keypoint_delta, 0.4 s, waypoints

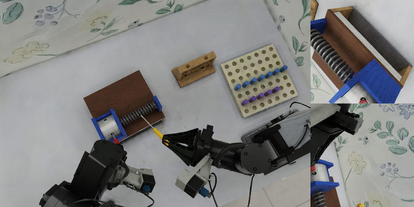R 28 663 75, -96 2 27, 12 -85 51, 6. L -90 732 61, 21 83 52, -37 56 -74, 6. Camera 899, 0 97 23, 100 0 0

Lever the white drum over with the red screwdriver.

R500501500500494503499504497 L487486515524499486515508480
